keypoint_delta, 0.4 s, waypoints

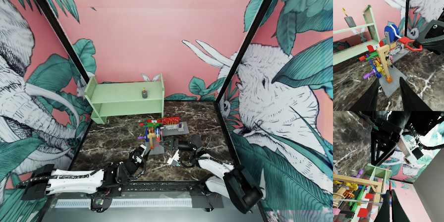R -12 660 298, -100 -3 7, 1 -96 -27, 3. L -105 707 282, 45 23 86, 86 15 -49, 41. Camera 891, 2 77 63, 100 -2 0

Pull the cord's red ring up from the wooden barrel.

R502517501500498504499507505 L500500500496500502504501498
